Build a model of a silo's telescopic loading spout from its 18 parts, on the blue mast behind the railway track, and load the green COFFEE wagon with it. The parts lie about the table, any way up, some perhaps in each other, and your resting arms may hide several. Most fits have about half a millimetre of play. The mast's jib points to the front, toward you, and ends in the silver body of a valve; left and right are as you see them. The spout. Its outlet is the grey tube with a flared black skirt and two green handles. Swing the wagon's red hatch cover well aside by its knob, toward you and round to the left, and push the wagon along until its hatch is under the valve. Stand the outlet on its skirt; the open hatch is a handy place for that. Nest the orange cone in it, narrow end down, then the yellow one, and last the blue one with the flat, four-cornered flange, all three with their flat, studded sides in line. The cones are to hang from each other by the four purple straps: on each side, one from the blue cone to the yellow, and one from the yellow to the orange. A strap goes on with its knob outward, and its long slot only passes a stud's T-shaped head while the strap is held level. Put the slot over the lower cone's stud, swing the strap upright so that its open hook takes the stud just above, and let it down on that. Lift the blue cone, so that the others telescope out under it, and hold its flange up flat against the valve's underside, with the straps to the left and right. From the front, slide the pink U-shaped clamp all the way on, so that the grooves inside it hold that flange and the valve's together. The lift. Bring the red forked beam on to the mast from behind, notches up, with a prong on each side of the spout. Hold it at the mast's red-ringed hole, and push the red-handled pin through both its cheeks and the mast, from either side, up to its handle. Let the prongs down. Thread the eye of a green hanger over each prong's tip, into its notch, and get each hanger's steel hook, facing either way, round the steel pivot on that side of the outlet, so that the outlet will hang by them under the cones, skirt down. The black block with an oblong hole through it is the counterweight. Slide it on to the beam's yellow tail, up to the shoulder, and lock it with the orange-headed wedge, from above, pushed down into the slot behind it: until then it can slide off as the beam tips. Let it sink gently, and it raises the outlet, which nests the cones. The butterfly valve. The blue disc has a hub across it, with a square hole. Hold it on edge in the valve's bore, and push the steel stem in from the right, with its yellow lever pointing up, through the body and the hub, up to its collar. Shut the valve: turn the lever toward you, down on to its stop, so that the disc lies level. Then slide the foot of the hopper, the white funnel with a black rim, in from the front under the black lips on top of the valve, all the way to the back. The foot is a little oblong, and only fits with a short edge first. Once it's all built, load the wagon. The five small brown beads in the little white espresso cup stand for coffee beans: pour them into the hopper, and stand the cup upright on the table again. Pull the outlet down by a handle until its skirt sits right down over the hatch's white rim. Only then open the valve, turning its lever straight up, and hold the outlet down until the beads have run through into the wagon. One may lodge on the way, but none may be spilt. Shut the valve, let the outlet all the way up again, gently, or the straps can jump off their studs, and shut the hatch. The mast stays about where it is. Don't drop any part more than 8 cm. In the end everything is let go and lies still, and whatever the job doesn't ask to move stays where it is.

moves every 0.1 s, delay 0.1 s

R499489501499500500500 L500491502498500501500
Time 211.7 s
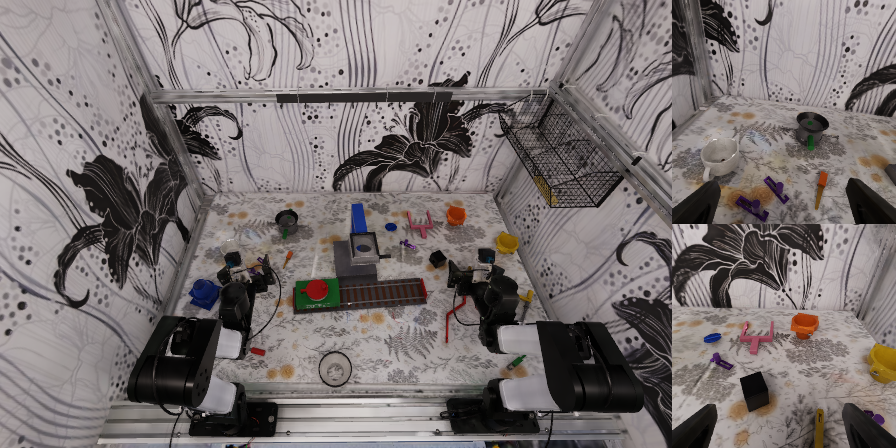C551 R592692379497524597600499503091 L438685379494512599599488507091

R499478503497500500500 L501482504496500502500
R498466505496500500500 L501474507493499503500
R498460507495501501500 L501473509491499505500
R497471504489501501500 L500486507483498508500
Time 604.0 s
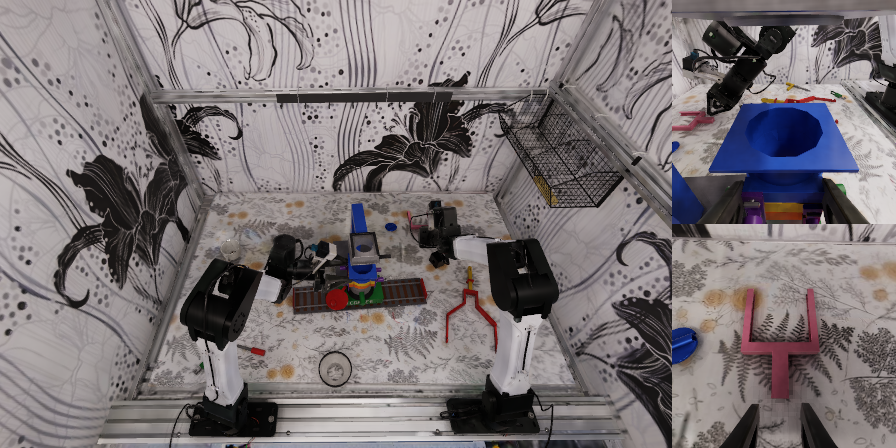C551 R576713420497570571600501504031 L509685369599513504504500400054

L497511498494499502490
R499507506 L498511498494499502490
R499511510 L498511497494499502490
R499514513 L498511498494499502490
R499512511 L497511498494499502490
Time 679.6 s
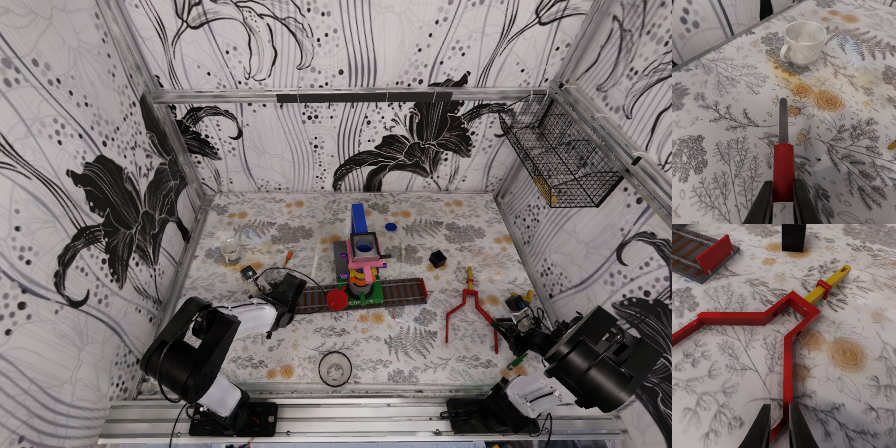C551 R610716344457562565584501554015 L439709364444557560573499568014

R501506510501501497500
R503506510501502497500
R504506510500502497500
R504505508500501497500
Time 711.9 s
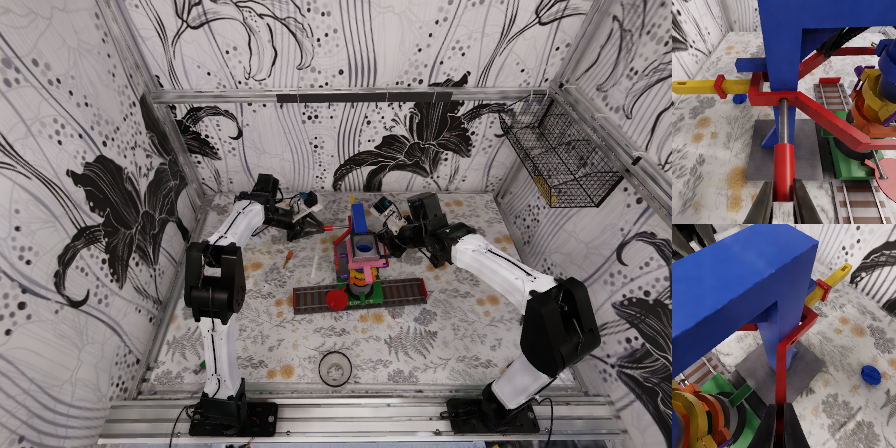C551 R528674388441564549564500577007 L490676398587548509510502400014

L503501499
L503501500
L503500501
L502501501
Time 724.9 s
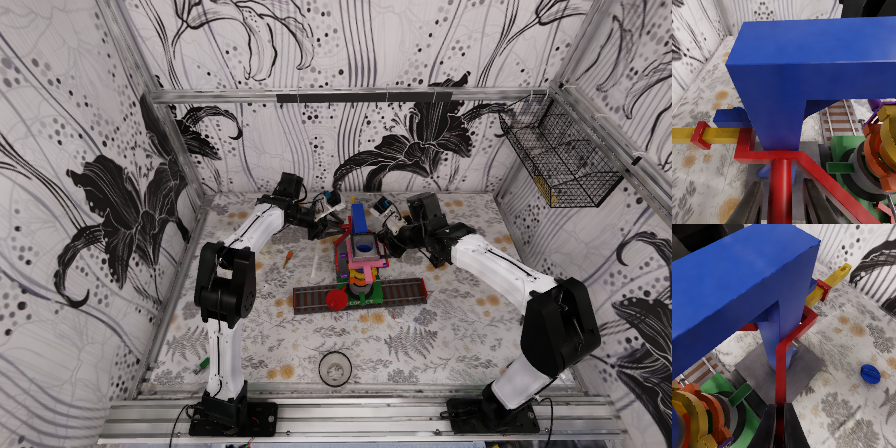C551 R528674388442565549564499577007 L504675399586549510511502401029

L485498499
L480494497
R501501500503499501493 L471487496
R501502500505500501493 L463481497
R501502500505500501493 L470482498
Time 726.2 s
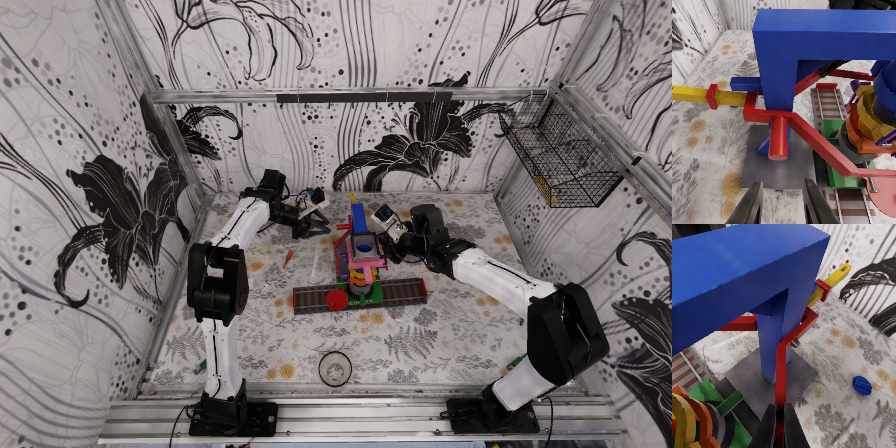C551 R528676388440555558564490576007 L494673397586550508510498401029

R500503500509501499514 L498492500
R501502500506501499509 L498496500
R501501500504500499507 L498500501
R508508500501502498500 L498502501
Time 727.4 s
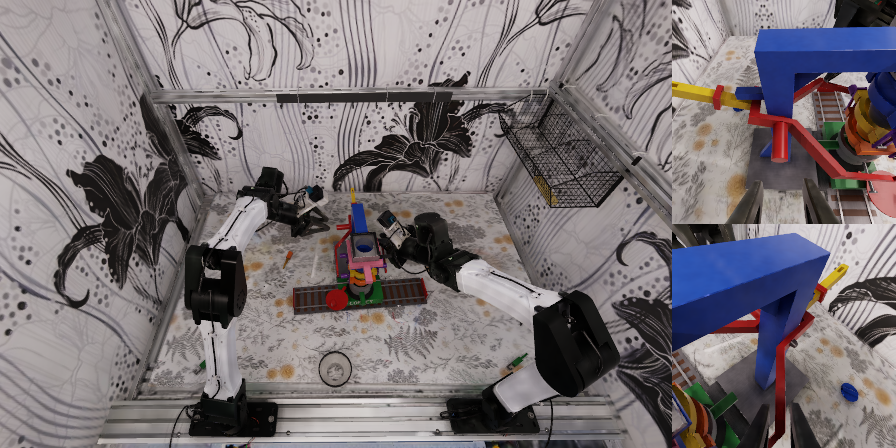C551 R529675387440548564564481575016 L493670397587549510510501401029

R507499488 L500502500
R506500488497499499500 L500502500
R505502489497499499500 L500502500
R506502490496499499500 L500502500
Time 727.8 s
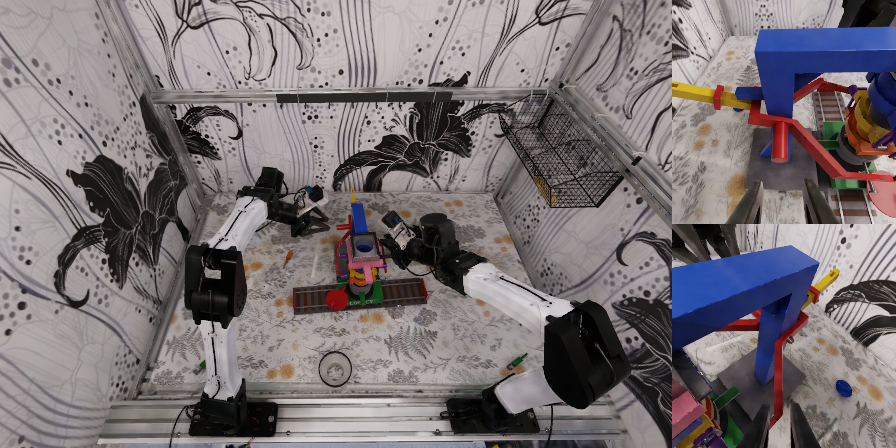C551 R531672385440547565564480574016 L493670397587549510510501401029

R506502491497499499500 L500502500
R505502492497499500500 L500502500
R503504494497499500500 L500502500
R502505495496499499500 L500502500
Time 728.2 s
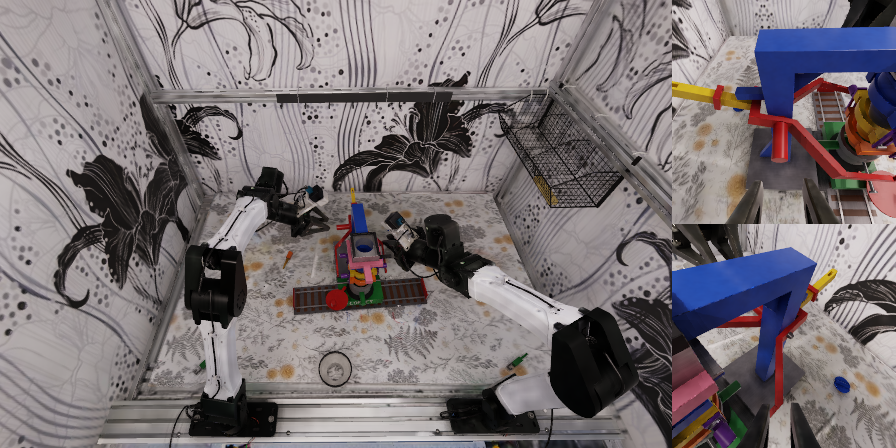C551 R533671383440547565564480574016 L493670397587549510510501401029

R501506497496499499500 L500502500
R501505497497499499500 L500502500
R500504498 L500502500
R500503498 L500502500
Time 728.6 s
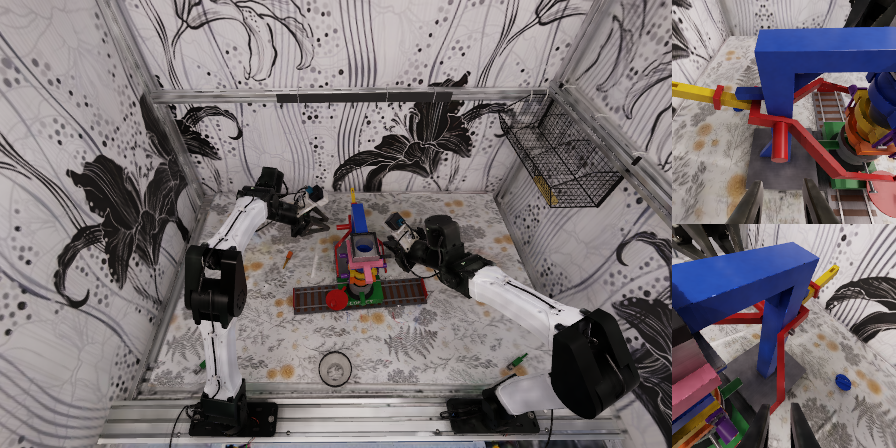C551 R533672382440548564564481574016 L493670397587549510510501401029

R500503498 L500502500
R500502499
hold
hold
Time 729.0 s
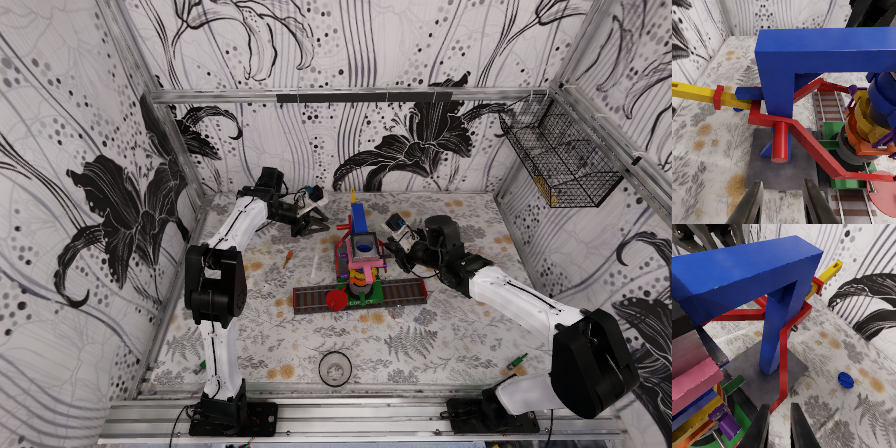C551 R533672382440550563563482575016 L493670397587549510510501401029

hold
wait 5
L488508493496496504500
L476516487493493508500
L470516484492491510500
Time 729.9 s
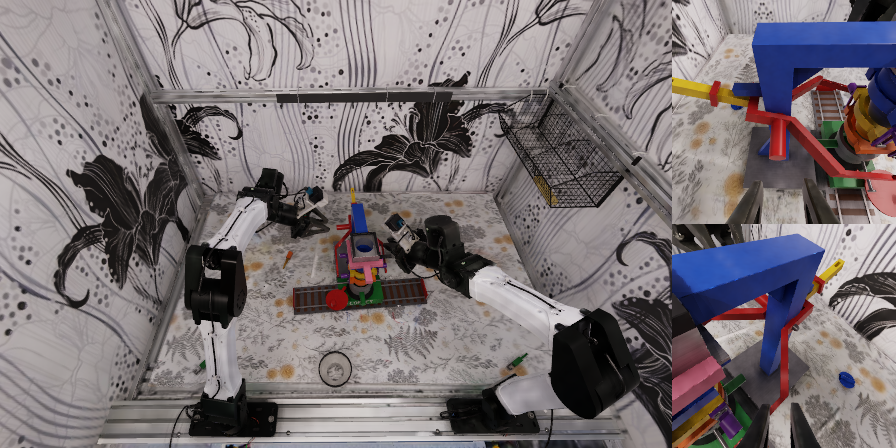C551 R533673381440550562563482575016 L492673396586550509511498401029

L465509482495490512500
L465504480496490513500
L467504478496491513500
L467508477495491514500
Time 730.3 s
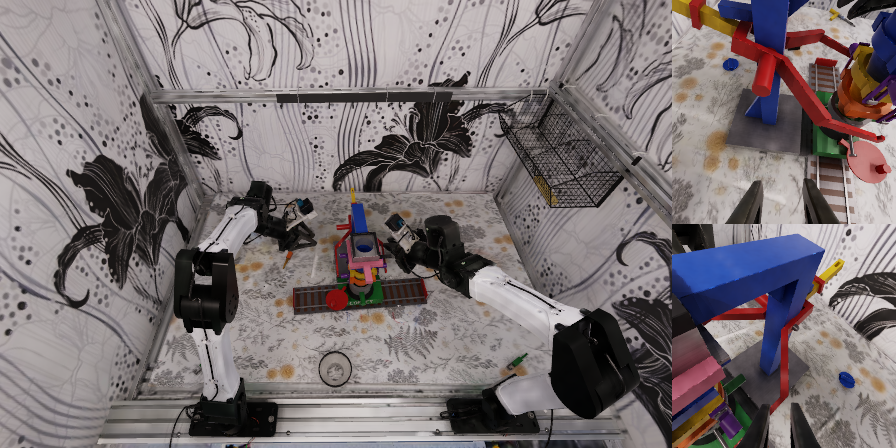C551 R533673381440550562563482575016 L482680390579560511521489403029

L466512475494491515500
L466514474493492515500
L466513472493492515500
L465513471493492515500
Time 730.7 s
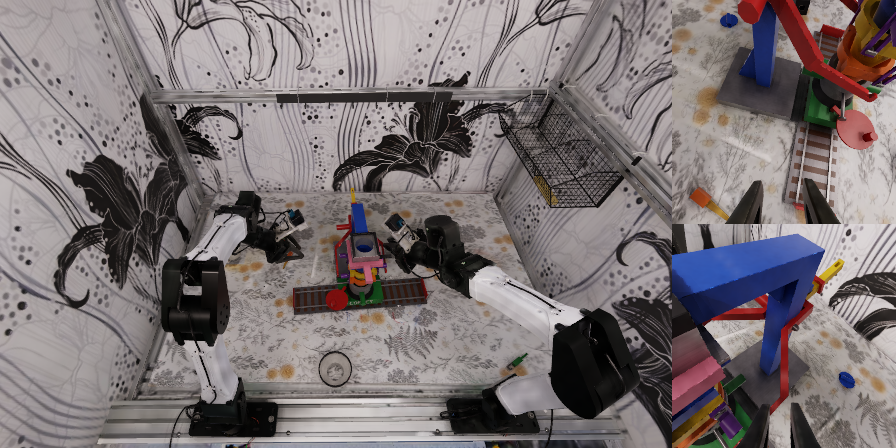C551 R533673381440550562563482575016 L473685382571570512531484406029

L465513469493492516500
L465512469493493516500
L465512469493493516500
L465513468493493517500
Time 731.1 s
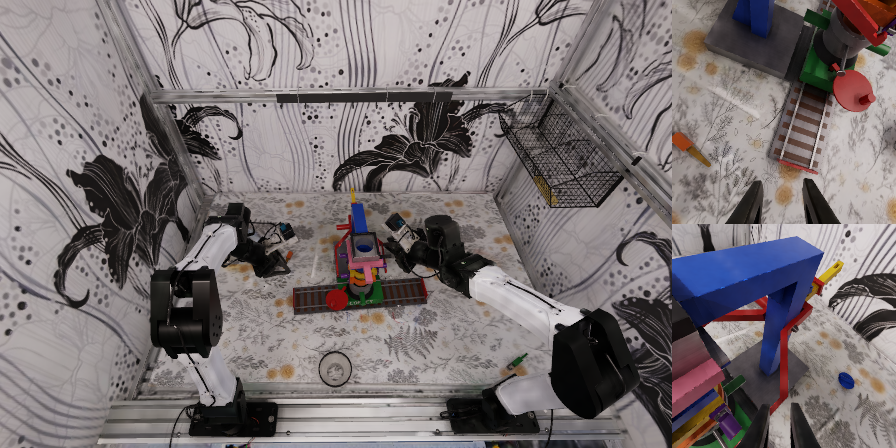C551 R533672382440550563563482575016 L463691373560579510541480411029

L465513466493494517500
L464512466493494518500
L464512466493494518500
L463511466492494518500
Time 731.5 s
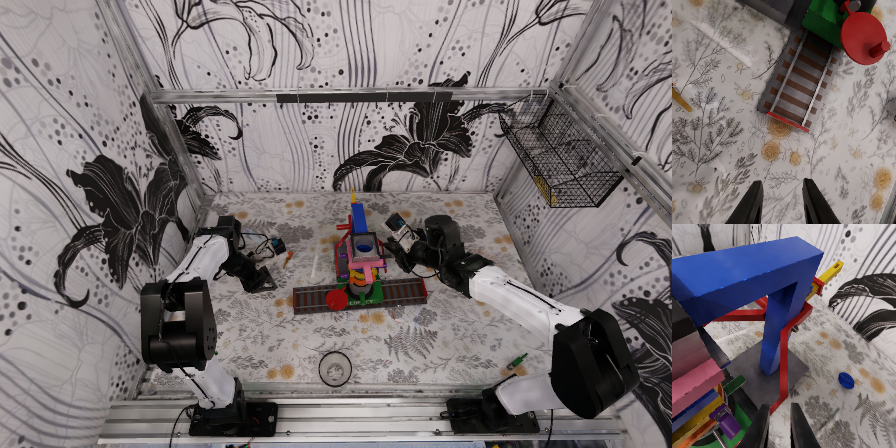C551 R533672382440550563563482575016 L454696363548588506549479416029

L463511465492494518500
L463510466492494518500
L462509465492494519500
L461508465492494520500
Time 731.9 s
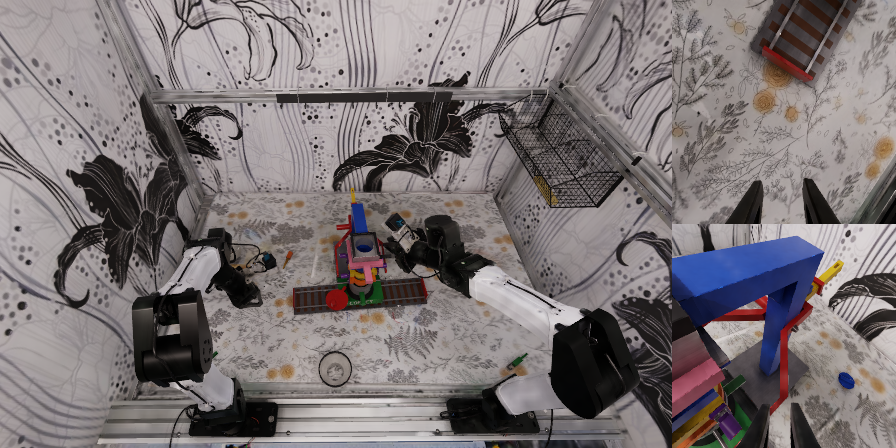C551 R533672382440550563563482575016 L444701353534594502558480421029

L462507466493495519500
L462507465492495520500
L461506464492495520500
L463505466492495519500
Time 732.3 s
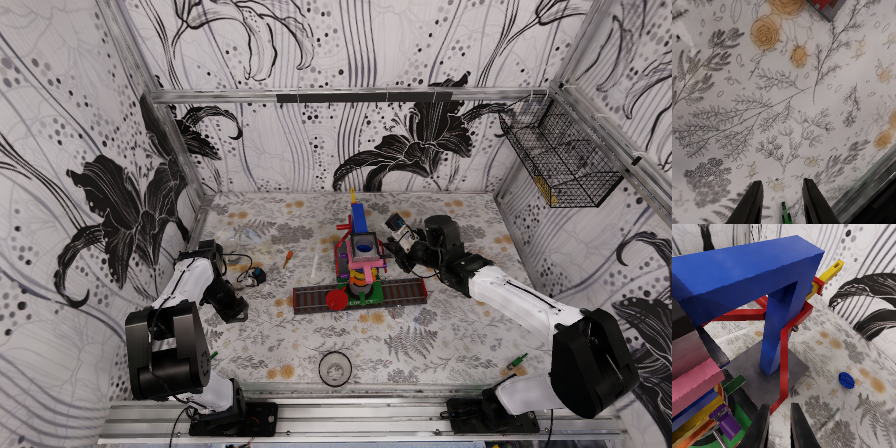C551 R533672382440550562563482575016 L434704344519598497565485426029

L462505465492495520500
L462504465492495520500
L464503466493496519500
L472500477495497515500
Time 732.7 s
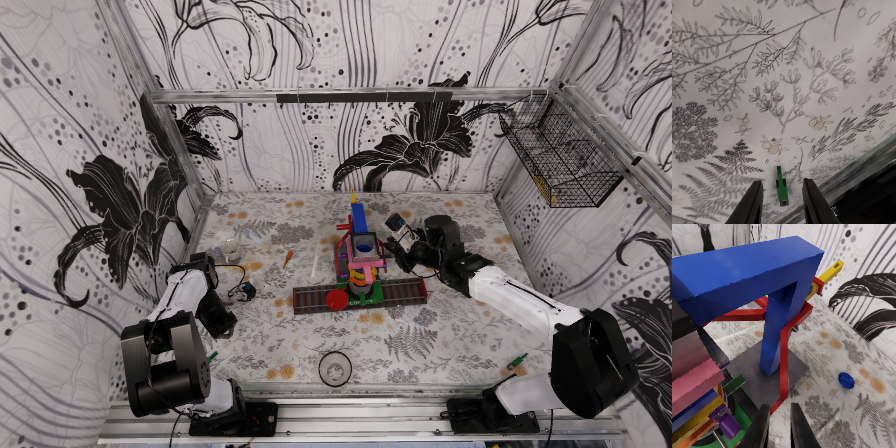C551 R533672382440550563563482575016 L424707333504599490571490431029

L476501481496498513500
L479502484496499512500
L481503482496499511500
L482501485497499510500
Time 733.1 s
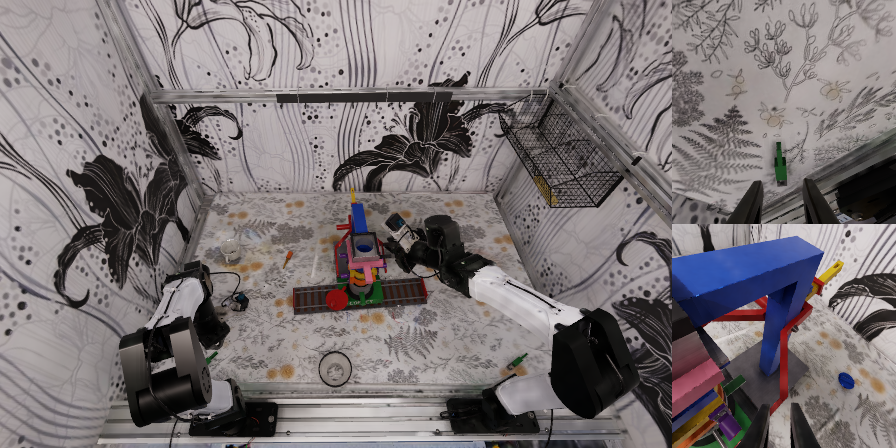C551 R533672382440550563563482575016 L419709327495599485574494434029

L484500488498500509500
L485499490498500508500
L487499491498500508500
L487499491498500508500
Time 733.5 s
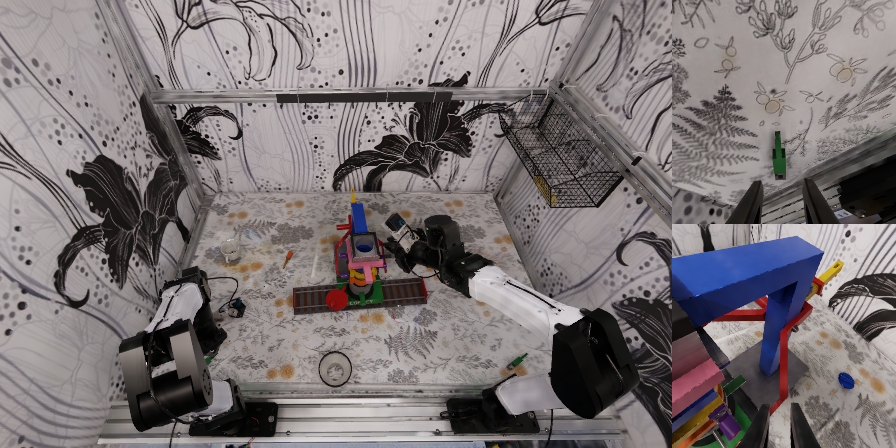C551 R533672382440550563563482575016 L416711324490598482576496435029

L488499491498500507500
L488498491499500507500
L490497494499500506500
L492496495499501505500
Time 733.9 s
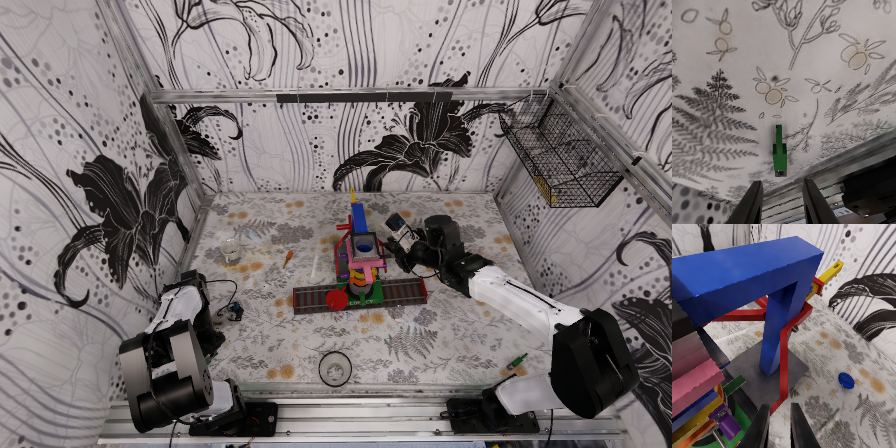C551 R533672382440550563563482575016 L414712322487597481577497436029

L493496497499501504500
L494496497499501504500
L494496497499501504500
L495496497499501504500
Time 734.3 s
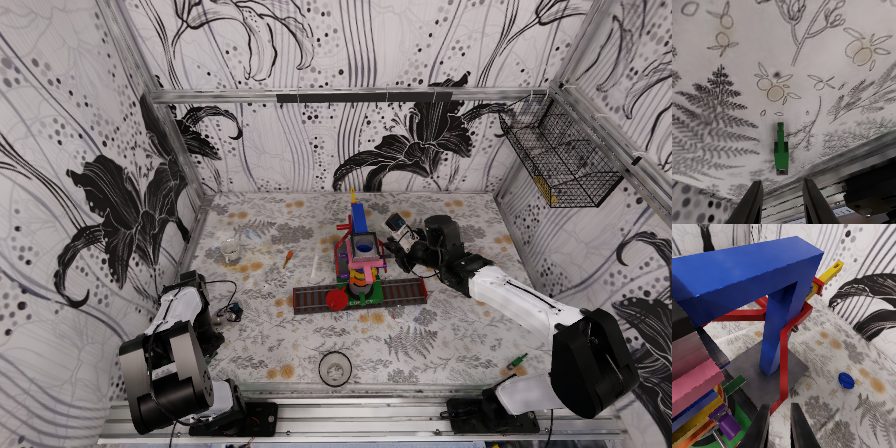C551 R533672382440550563563482575016 L414712322486597481576498436029

L496496497499501503500
L497497497
L499498497
L500499497
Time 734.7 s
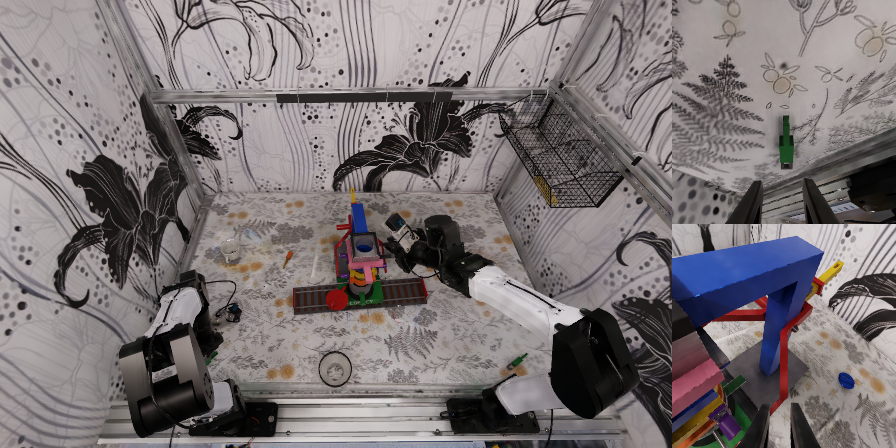C551 R533672382440550563563482575016 L412711322483597481576501435029

L501500498
hold
hold
hold
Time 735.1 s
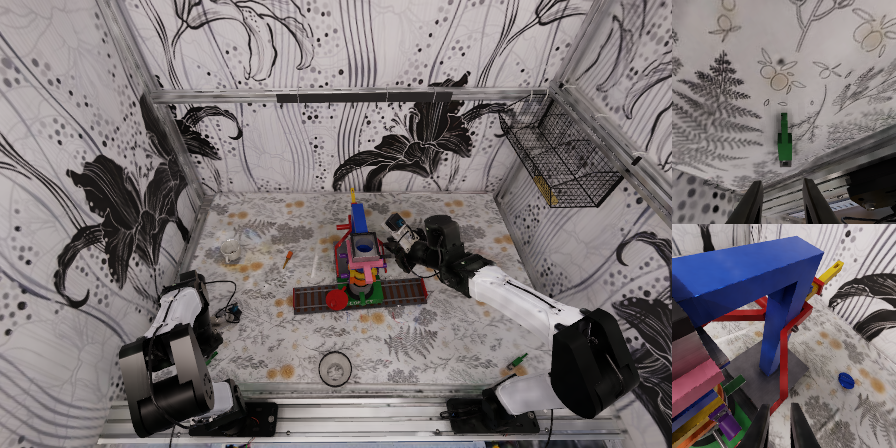C551 R533672382440550563563482575016 L412711321483597480576500435029

L499508498
L498514496
L497518496501499500500
L496517500
L495512504
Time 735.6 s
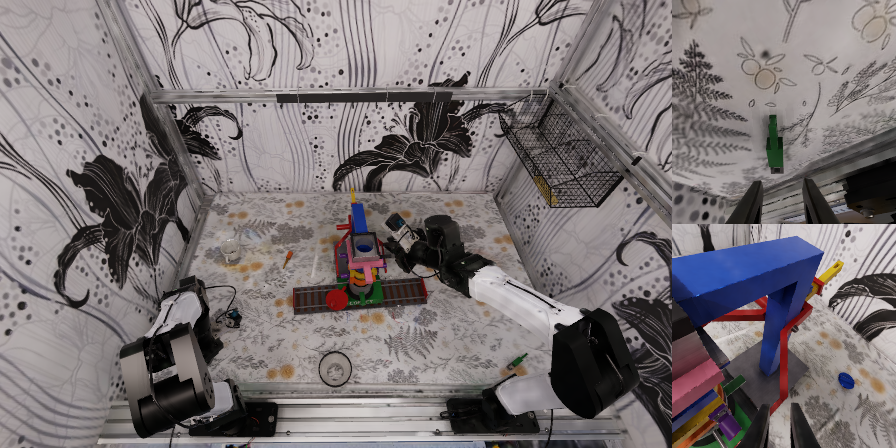C551 R533672382440550563563482575016 L412714318484596479576499436029

L495511505
L496511504
L497513502
L497513502
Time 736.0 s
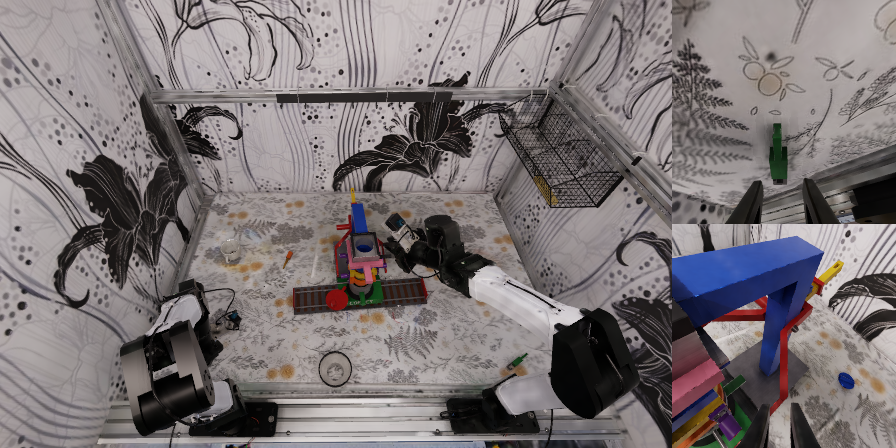C551 R533672382440550563563482575016 L411717318484597480577500436029

L496513502
L496510503
L497507503
L498505504
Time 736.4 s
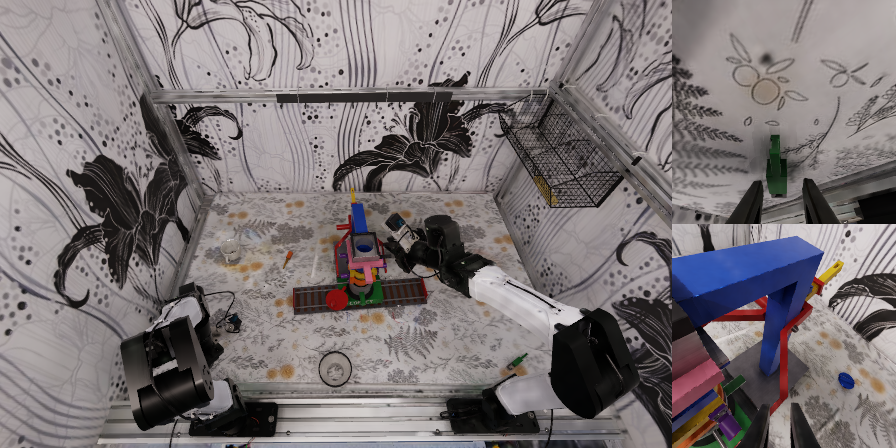C551 R533672382440550563563482575016 L411719318484597480577500436029

L498504503
L499504502
L499504502
L499503501
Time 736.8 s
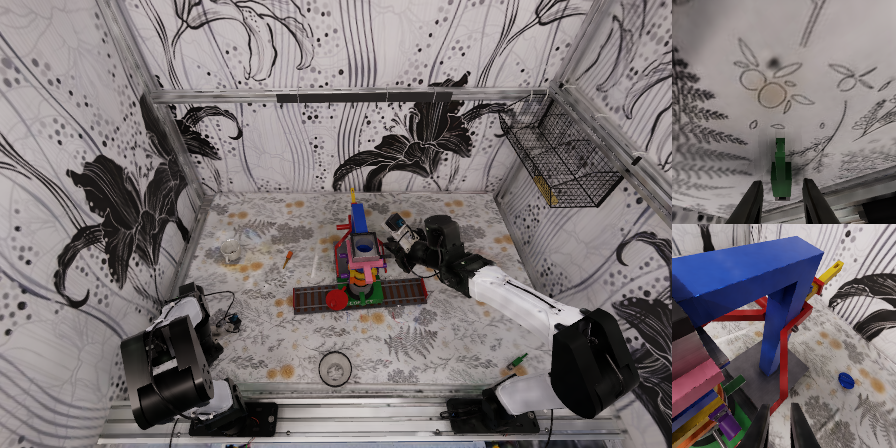C551 R533672382440550563563482575016 L411720318483597481577500436029

L499502501
hold
hold
hold
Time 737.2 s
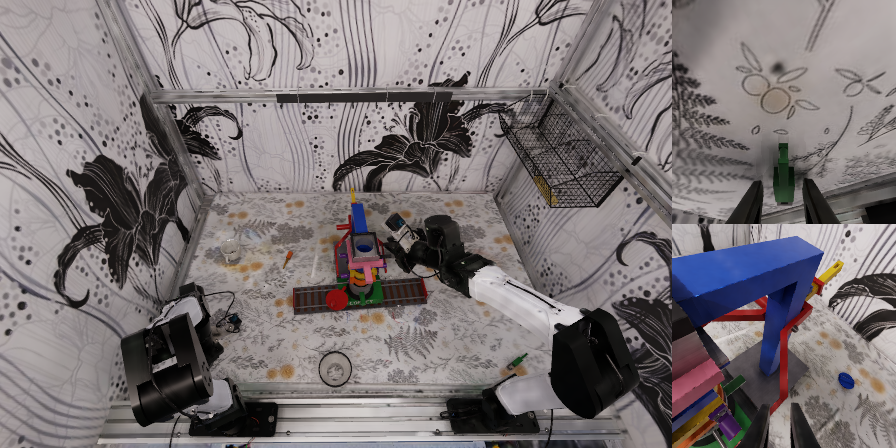C551 R533672382440550563563482575016 L410720319483597481576501435029

hold
L500500499499499500470
L500500500499500500470
L500500500499500500488
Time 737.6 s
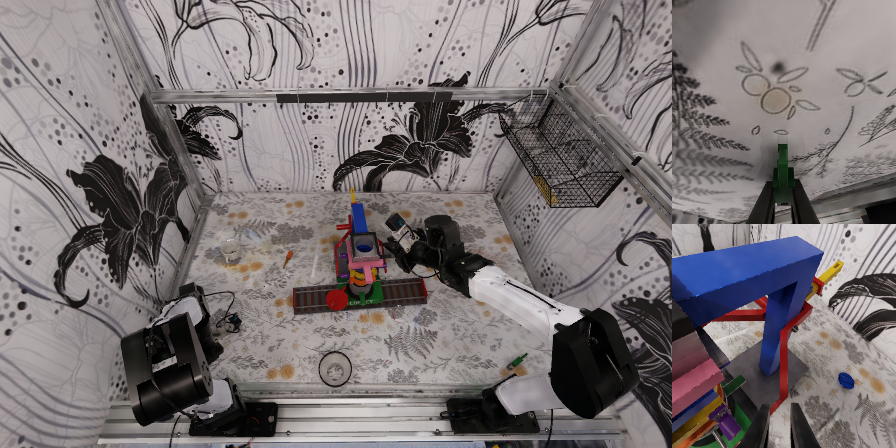C551 R533672382440550563563482575016 L410721319483597481576500435012

L500500500500500500488
L500500500500499500488
L501491500
L501483500
L500469500
L499457503
L499464503
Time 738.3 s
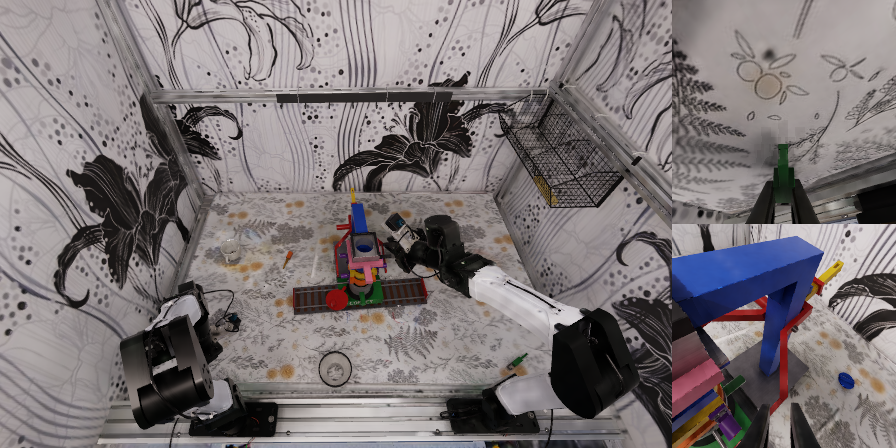C551 R533672382440550563563482575016 L411717318484596479576499436012

L501478498
L503491494
L502494496
L500495499
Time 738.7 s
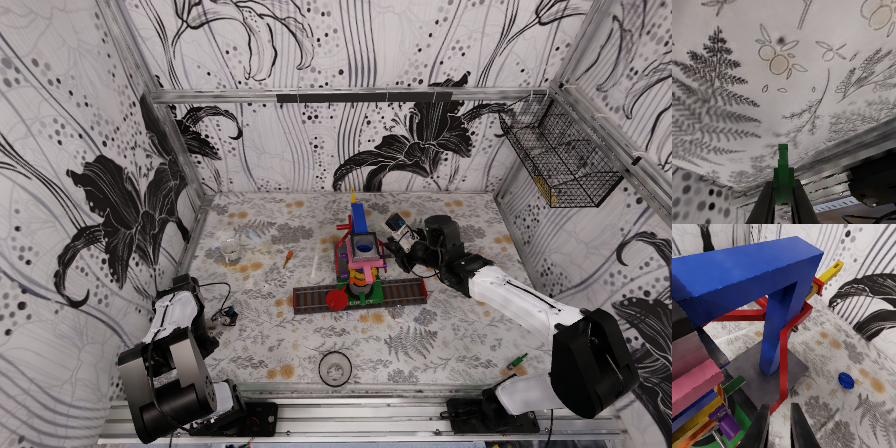C551 R533672382440550563563482575016 L411711319483597480577500436012

L500495501
L499495502
L499496503
L499497503
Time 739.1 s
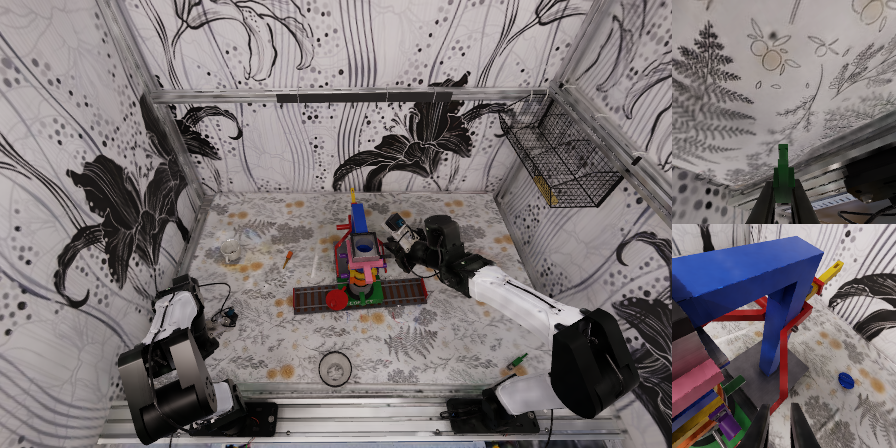C551 R533672382440550563563482575016 L411710318484596479577499436012

L499498502
hold
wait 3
L511488504503498494490
L522476507506496487490
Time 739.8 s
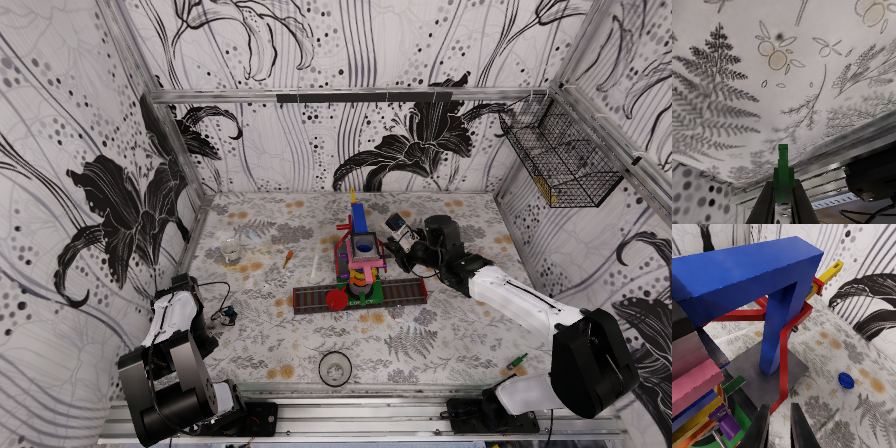C551 R533672382440550563563482575016 L411709319483597480577500436012

L533475510508494481490
L541482509509493476490
L547491508508492472490
L548493510509492471490
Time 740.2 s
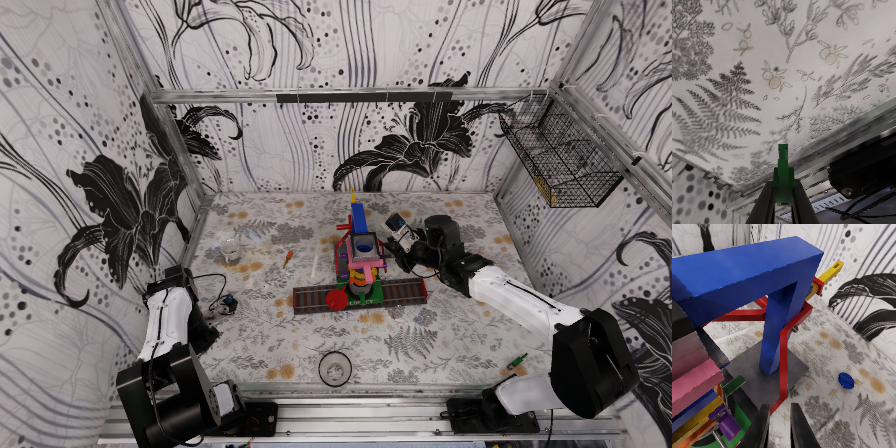C551 R533672382440550563563482575016 L417702322497599489579496439012

L546491518511492472490
L544489524514492472490
L542487529515492472490
L542485533517493472490
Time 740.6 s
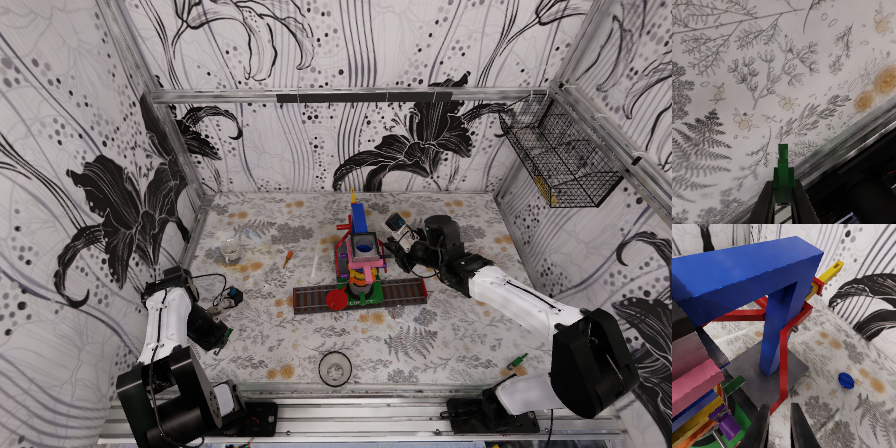C551 R533672382440550563563482575016 L428700326521598499580482443012

L540482537518494473490
L539480541520495474490
L537477544521496474490
L537475547522498474490
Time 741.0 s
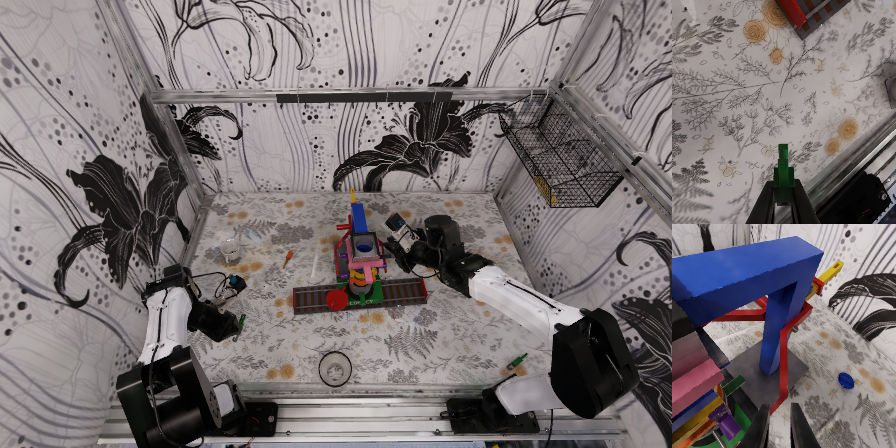C551 R533672382440550563563482575016 L437696334542590514579472445012

L528480536518499480490
L528479536517501481490
L530478537518503480490
L526481532515503483490
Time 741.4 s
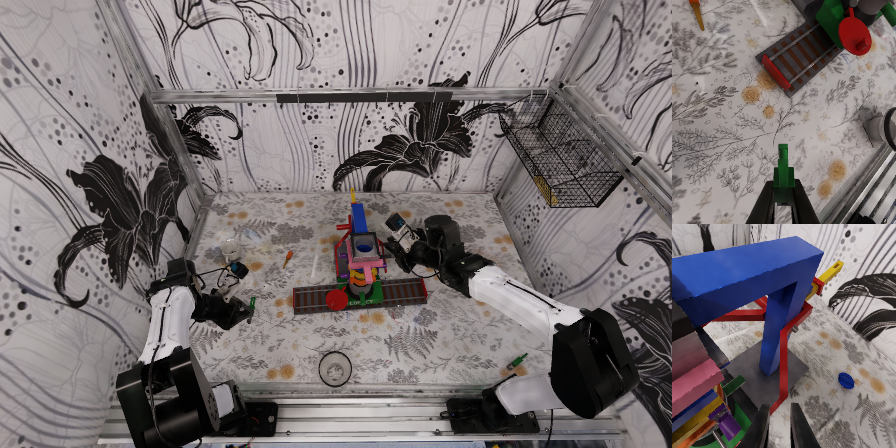C551 R533672382440550563563482575016 L444691343555579528575469441012

L528480533516505482490
L531479535517507481490
L529482530515507483490
L532481530515509482490
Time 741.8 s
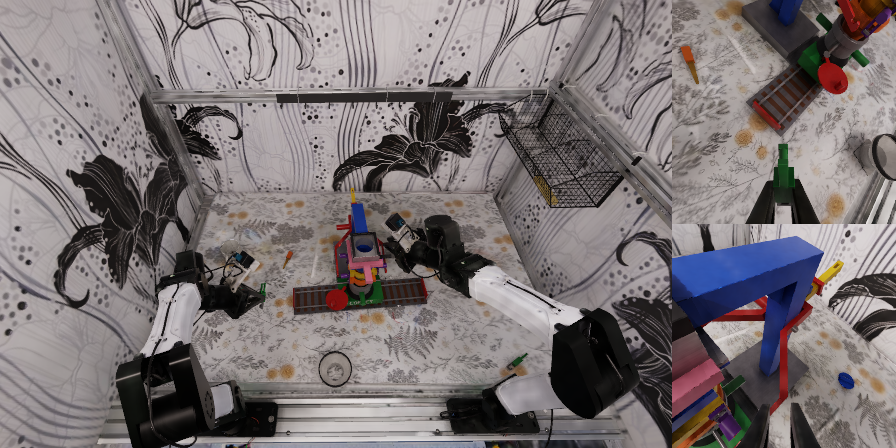C551 R533672382440550563563482575016 L451687351566567534568467434012

L536481530516510482490
L534484525514510483490
L538487523513512483490
L541491520512514483490
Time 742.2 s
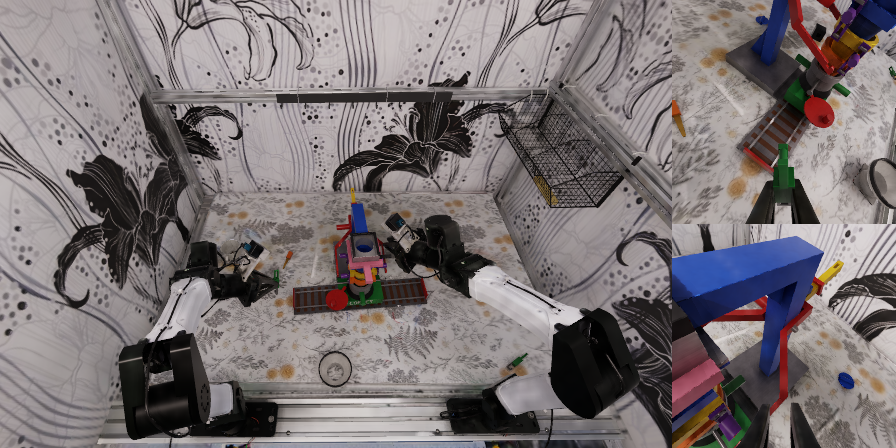C551 R533672382440550563563482575016 L460683359576554536558468425012

L540496516510514485490
L543500510509515486490
L544502507508515486490
L548505505507516486490
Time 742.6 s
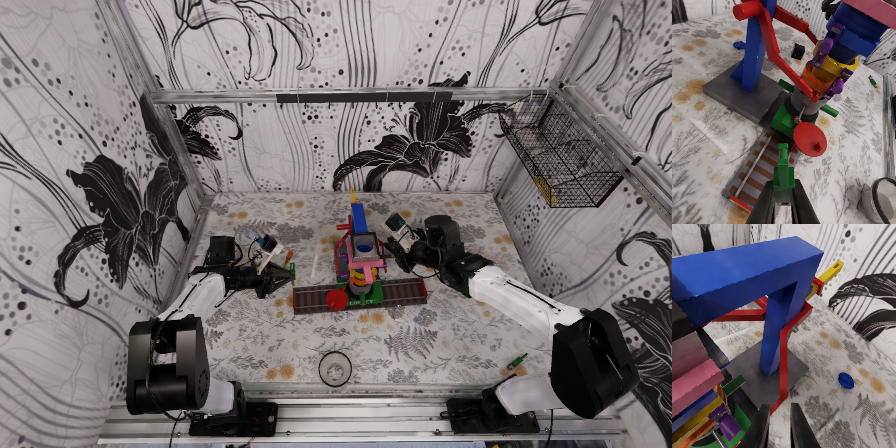C551 R533672382440550563563482575016 L471683364585544530546468417012

L548510500505516487490
L546512495504515488490
L542512492504515489490
L532508493504512491490
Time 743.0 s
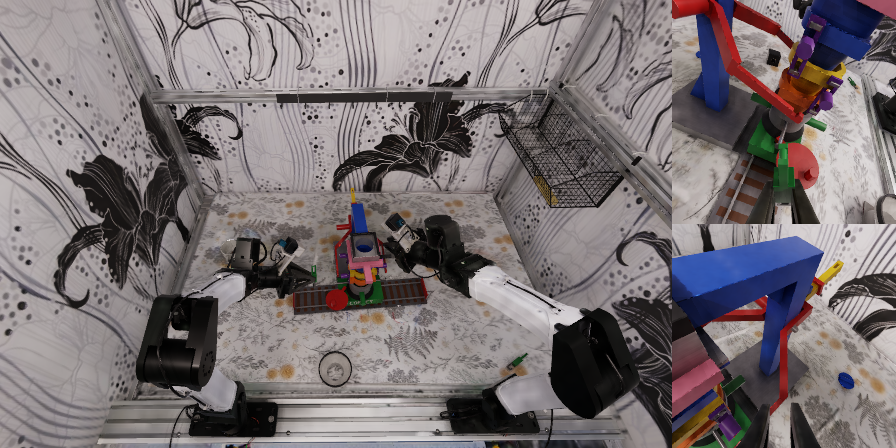C551 R533672382440550563563482575016 L485688364592536518531466411012

L526506492503511491490
L523505489502510492490
L521508486501510493490
L519508485500509494490
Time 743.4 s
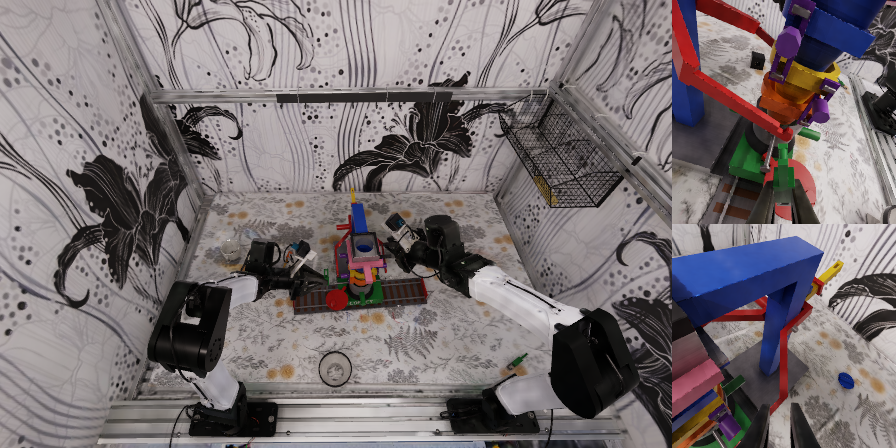C551 R533672382440550563563482575016 L493691364594532511522465409012

L516507486500508494490
L514506487500507494490
L512505488500507494490
L512505487500507495490
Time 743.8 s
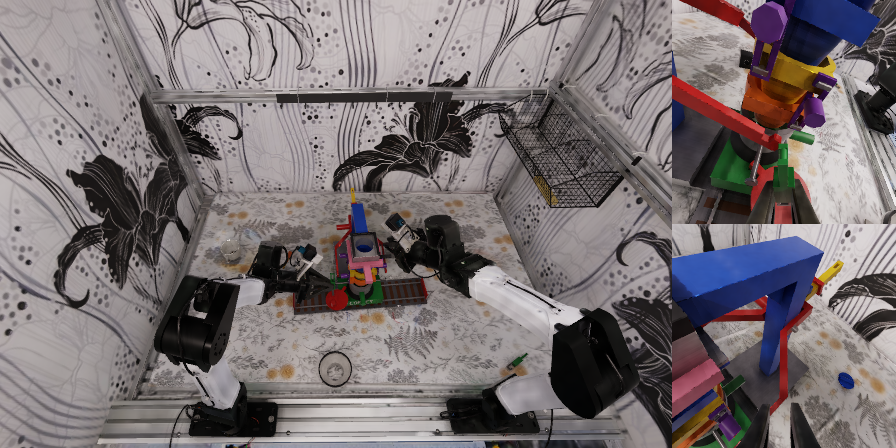C551 R533672382440550563563482575016 L497693362595530507518464409012

L512505487500507495490
L511506487500507495490
L508506488500507496490
L506504489500506496490
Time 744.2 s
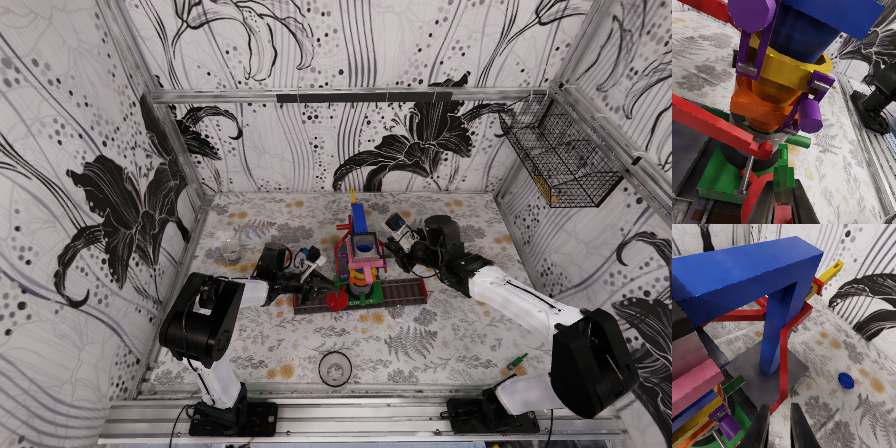C551 R533672382440550563563482575016 L499694361596528504515463408012

L505502490501505496490
L505502490501505497490
L504502490501505497490
L504503490500505497490
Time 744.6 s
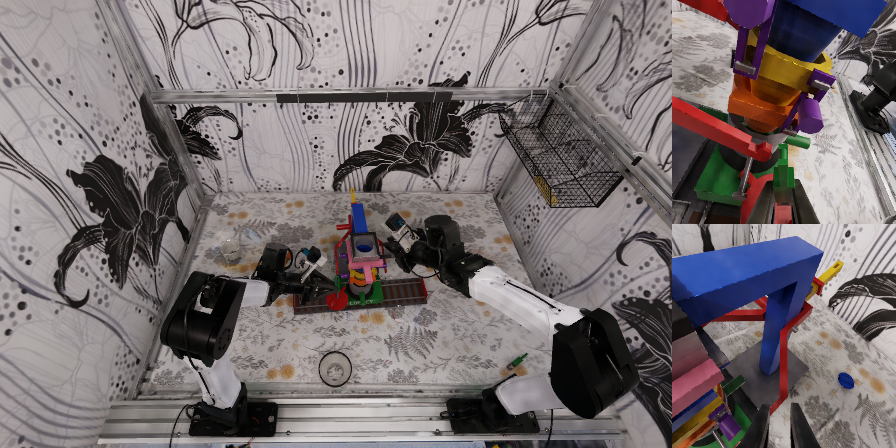C551 R533672382440550563563482575016 L500694361596528503514463408012

L503503491500504497490
L502502494500503498490
L501499498
L501498500
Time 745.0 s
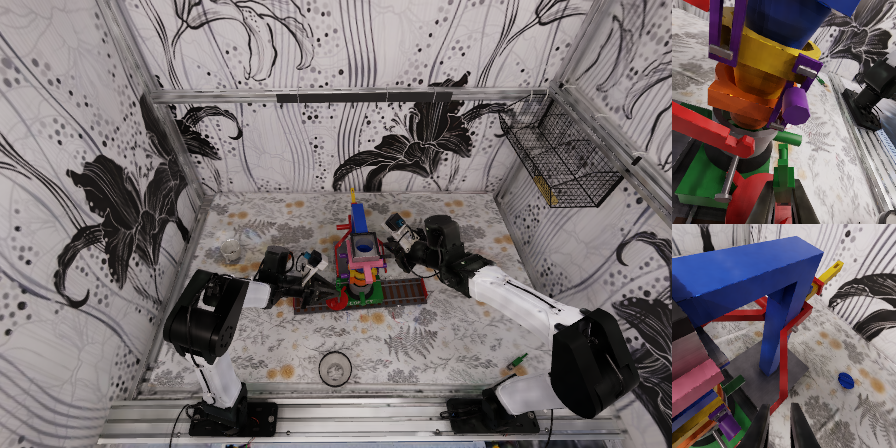C551 R533672382440550563563482575016 L501695358597526500510462408012

hold
hold
hold
hold
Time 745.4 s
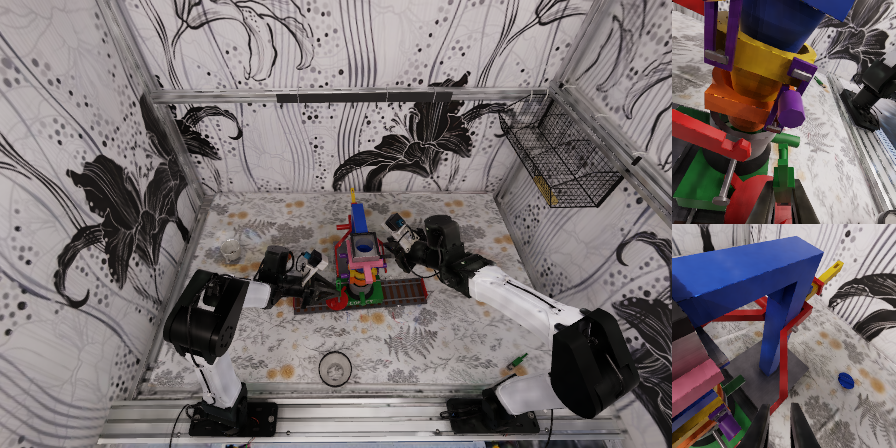C551 R533672382440550563563482575016 L501695358597525499509462408012

L500499502
L500498504
L500498505
L500497506501500500490
L499497506
L499497506
L499497505
